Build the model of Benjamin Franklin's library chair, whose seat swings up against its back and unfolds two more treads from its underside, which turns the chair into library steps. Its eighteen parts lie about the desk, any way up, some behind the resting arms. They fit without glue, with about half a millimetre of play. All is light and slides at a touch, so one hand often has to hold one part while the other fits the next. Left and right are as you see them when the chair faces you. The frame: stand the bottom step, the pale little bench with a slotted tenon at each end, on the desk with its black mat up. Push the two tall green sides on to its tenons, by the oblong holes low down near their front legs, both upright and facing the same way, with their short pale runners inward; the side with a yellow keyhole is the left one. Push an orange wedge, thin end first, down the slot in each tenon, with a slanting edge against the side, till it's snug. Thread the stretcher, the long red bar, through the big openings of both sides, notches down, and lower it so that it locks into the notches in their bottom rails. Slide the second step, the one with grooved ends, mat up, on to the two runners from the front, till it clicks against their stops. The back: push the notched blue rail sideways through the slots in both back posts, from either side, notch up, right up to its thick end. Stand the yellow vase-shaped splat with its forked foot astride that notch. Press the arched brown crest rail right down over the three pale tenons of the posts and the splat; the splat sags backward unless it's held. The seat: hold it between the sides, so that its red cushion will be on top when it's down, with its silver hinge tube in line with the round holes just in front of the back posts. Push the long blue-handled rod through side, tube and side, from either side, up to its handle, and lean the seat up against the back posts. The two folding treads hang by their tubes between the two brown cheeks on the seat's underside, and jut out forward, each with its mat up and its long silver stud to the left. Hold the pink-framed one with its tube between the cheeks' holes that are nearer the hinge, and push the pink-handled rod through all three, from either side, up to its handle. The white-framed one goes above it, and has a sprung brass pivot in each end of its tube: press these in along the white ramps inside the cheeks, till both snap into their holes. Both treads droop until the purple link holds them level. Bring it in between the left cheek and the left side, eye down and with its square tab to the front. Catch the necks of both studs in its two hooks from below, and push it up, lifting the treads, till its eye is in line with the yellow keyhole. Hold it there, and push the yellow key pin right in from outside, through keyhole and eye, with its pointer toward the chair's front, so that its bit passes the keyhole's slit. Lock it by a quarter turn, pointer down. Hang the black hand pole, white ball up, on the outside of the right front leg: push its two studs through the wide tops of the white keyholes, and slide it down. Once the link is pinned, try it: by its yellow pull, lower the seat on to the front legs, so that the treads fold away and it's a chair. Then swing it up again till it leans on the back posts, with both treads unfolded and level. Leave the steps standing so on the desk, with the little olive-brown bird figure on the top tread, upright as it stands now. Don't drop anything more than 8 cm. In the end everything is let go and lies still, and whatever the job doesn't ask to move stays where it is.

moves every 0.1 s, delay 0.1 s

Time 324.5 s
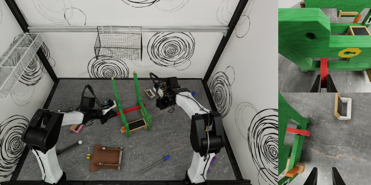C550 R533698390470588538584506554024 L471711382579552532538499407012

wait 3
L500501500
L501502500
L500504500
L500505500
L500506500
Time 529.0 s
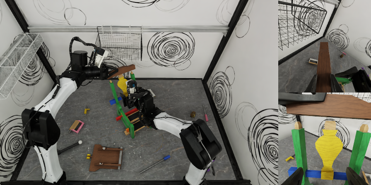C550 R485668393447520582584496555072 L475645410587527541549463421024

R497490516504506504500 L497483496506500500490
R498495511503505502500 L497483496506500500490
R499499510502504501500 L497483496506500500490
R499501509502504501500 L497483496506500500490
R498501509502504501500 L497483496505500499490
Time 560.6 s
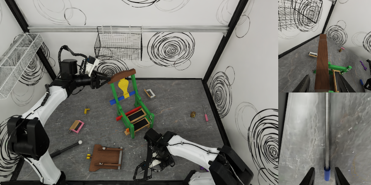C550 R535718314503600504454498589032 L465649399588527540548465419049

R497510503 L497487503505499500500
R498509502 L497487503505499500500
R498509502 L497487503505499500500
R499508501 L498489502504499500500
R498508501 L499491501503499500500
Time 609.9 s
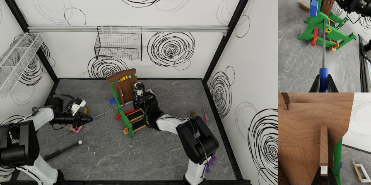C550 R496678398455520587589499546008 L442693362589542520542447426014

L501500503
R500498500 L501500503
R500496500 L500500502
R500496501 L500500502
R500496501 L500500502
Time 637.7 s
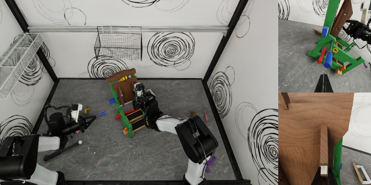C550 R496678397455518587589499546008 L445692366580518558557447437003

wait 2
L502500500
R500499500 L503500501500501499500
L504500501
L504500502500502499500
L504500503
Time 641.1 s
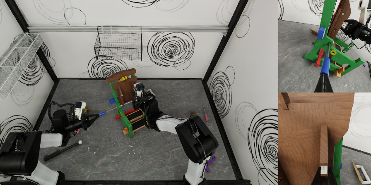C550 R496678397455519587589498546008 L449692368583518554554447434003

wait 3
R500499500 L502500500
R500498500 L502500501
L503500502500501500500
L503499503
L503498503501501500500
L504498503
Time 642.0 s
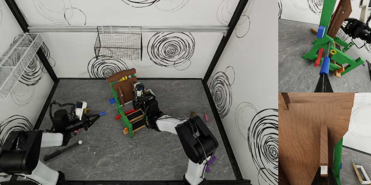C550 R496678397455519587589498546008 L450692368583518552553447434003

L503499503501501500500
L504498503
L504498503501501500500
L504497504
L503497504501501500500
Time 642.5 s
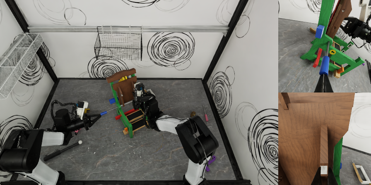C550 R496678397455519587589498546008 L452693368584518551552447433003

L503498504
L503498503501501500500
L504499503
L504498503501501499500
L504498504
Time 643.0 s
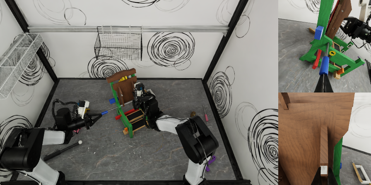C550 R496678397455519587589498546008 L453693369585518550551447433003

L503497504501501500500
L503496504
L503496504502501499500
L503498503
L503499503501501500500
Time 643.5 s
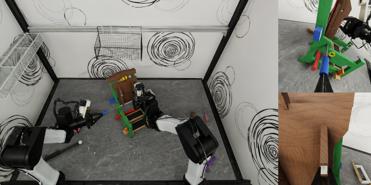C550 R496678397455519587589498546008 L454693370586518549550447432003

L504496503
L503495503
L501497502
L500498502
L499498502
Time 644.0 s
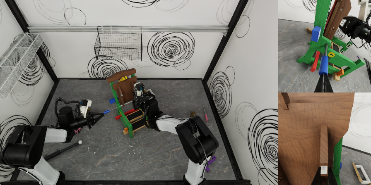C550 R496678398455519588589498546008 L455692371586517547549447430003

L499498503
L499498503
L499498502
L499498502
L499499502
L499498502
L499498502
L499499502
L499499502
L499499502
L499499502
L499498502
L499498502
L499499502
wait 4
L501499502500500500500
L502499503
L503499503500501500500
L504500503
L505501502
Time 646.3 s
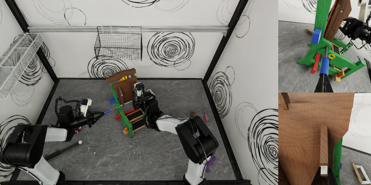C550 R496678398455519588589498546008 L456692372586517547549448430003

L505501502499502500500
L504501502
L504501502
L505501501499502500500
L505502501
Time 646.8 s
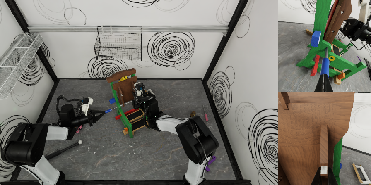C550 R496678398455519588589498546008 L457692373587517546548448429003

L505501502
L505502501499502500500
L505501501
L505501501
L505501500500502500500
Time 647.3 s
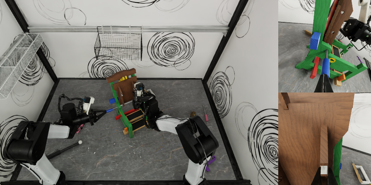C550 R496678398455519588589498546008 L459691374588517545547448428003

L505502501
L505502501
L506501501
L504499501
L503499501
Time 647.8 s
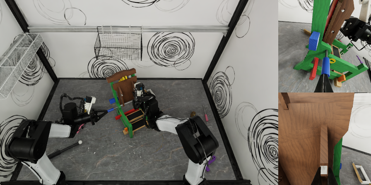C550 R496678398456519588589498546008 L460692375588517543545448428003

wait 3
R500500499 L502499501
R500501499 L502499502500501500500
L503499502
L504499502
L504500501
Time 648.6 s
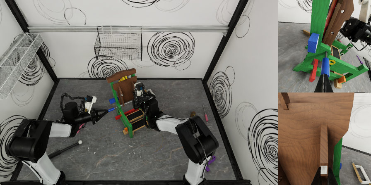C550 R496678398456519588589498545008 L461692375589517543545449427003

L503501501500501500500
L503501501
L503501501
L503500501
L503500502500501500500
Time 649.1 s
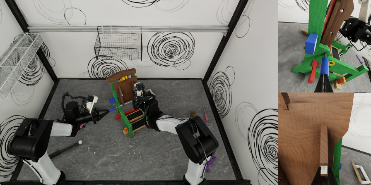C550 R496678398456519588589498545008 L463692376589517542544449426003

L502499503
L502500503
L503500502
L504500501500501500500
L504500501
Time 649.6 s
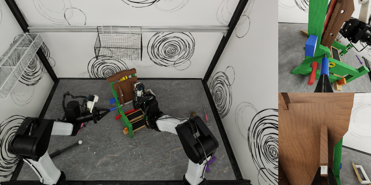C550 R496678398456518588589498545008 L463692376590516541543449426003

L504500501
L503500501
L503500501
hold
hold
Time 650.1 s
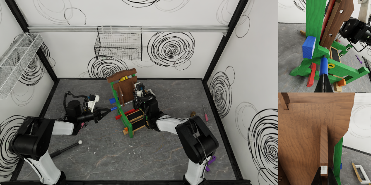C550 R496678398456518588589498545008 L464691377590516540543449425003

hold
L501501501
L502501502500501500500
L503501502
L503500503
L503500501
L503500502
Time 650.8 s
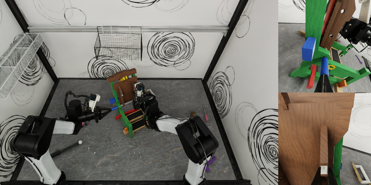C550 R496678398456518588589498545008 L465692377590516539542449425003

L503501502500501500500
L502501503
L502501503
L503500502
L502500501
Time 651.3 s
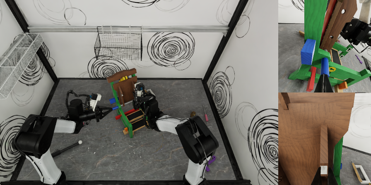C550 R496678398456518588589498545008 L467692378591516539541450424003

L502500501
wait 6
R499501500499499500493 L498500498
R499500500498500499493 L496500497
R499500501 L495500496
L492500495
R499500501497500499493 L490500493
R499500502497500498493 L488500492
R499500502496500498493 L487500490
R499500502496500498493 L485500489
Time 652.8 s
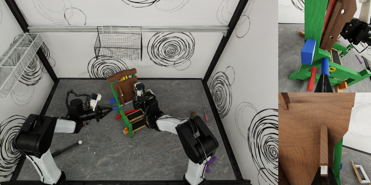C550 R496678398456519588589498545008 L466692379591516538541449424003

R500500502496500498493 L485499487
R500500502496500498493 L486497487
R499500503495500498493 L487496487
R499500503495500497493 L487496487
R499500503495500497493 L489497488
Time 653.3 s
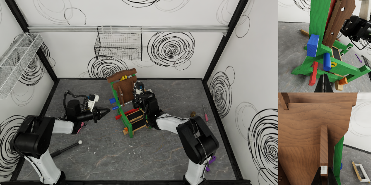C550 R496678398456523587589498545008 L463693377591516539542449425003

R500500502495500498493 L491497489
R500500502496500498493 L493496490
R500500502496500498493 L493496491
R500500501497500499493 L493496491
R500500501497500499493 L493496491
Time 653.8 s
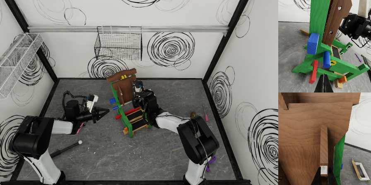C550 R496678399457527586589498545008 L462693377591517538541449425003

L493496491
L493496491
L495497493
L497499496
L499501498
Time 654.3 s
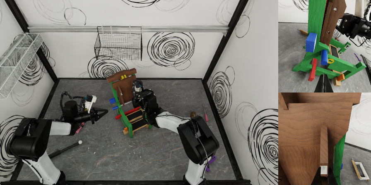C550 R495678399457528586589498545008 L461691375591516538541450424003

L499501498
L499501499
hold
hold
hold
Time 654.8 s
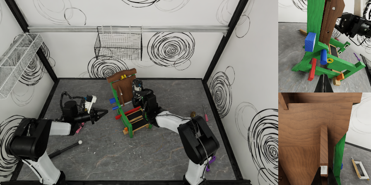C550 R495678399457529586589498545008 L461691375591516538540450424003

hold
hold
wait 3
R500501500 L496499503495497500540
R501503500 L492499506490494500540
R501503500 L485497510482488500540
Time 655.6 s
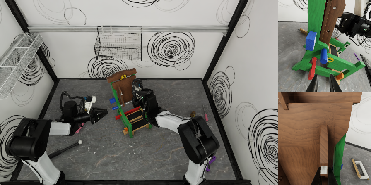C550 R495678399457529586589498545008 L460692374591517538541448425032

R501504500 L479496515476483501540
R501504500500500500527 L471496515469477502540
R501504500500500500527 L466497513463472502522
R505503495500501500520 L461501502458469502507
R510504490 L459506493455467502500
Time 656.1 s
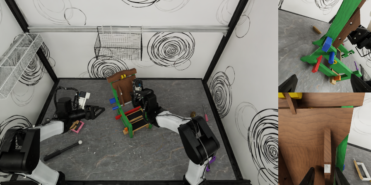C550 R495677398455528585588499547033 L451687377581530550555431452091

R514505485499503498500 L457509481454466503500
R517510481498503497500 L456510472453466504500
R516515484497503496500 L456513465453465505500
R514519487496503495500 L457515462453465505500
R521524494493504495500 L459525471453465507500
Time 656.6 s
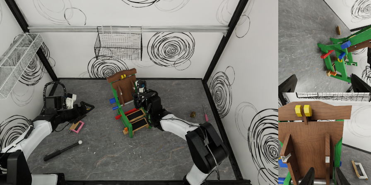C550 R498671393453524585588500548034 L436685370559558556564424511092

R531528498490504494500 L460531480453465509500
R548533499484505495500 L461538492454466513500
R562536498479505495500 L460545498454466516500
R573540489474505498505 L462545499458468519500
R577545480470504500505 L463541498462469521500
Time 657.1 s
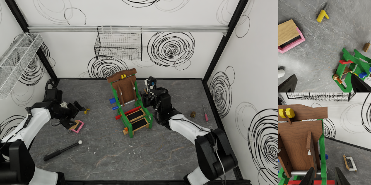C550 R512669393456529585589505545035 L422695367532588536556452568092

R579553477470506499500 L467534495467473521500
R579560478471507499500 L468529494471476521500
R577567484474509495500 L473529491477481519500
R576571490477510492500 L478530490481486516500
R575570491481510489500 L486528490487491512500
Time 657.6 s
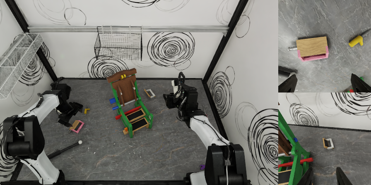C550 R545674390465546582594516531038 L413707369508599511540487591092

R576571491482510487500 L490525493491494509500
R577573486482511487500 L493517496494496507500
R577571481483511488500 L495514495494497506500
R576569474483510489500 L496513494494498505500
R575568470482510490500 L496512493494498505500
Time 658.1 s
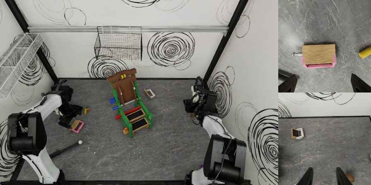C550 R577688389486557581599509511038 L411711368503600506535493593092

R567564466483508491500 L496511493494498504500
R560563462483507493500 L497511492493498504500
R549559461483506495500 L497511492493498504500
R542557461483505497500 L497511493494499504500
R528556471485503498500 L497511493494498504500
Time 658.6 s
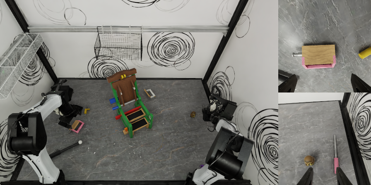C550 R605700381504565576600499495038 L410711368503600506535493593092

R517557480486501500500 L497511493494499504500
R506553489488500501500 L497511493494499504500
R502547495490499500500 L497511492493498504500
R501536494492500500500 L497511492493498504500
R501529493493500499500 L497511492493499504500
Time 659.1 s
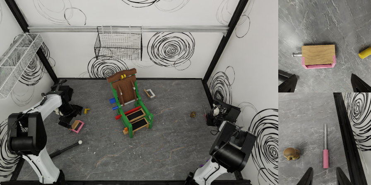C550 R611710378506570572600499493038 L410711368503600506535493593092

R501526492493500499500 L497511493494499504500
R500526491492500499500 L497511493494499504500
R499528490491500500500 L497511493494499504500
R500528489491500500500 L497511493494499504500
R500528489491501500500 L497511493494499504500
R500528489491500500500 L497511492493499504500
R499528489491500500500 L497511492493499504500
R500528489491501500500 L497511492493499504500
R499528489491500500500 L497511493494499504500
R500528489491501500500 L497511493494499504500
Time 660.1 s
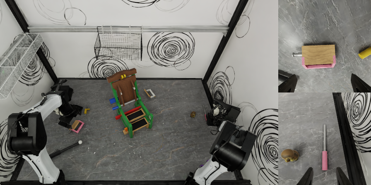C550 R611710379507569572600498493038 L410712368503600506535494593092

R500528489491501500500 L497509494495499504500
R500528489491501500500 L497507495496499504500
R501528489491501500500 L497507495496498504500
R501528489491501500500 L498507495496498503500
R500525489492501500500 L498507495496499503500
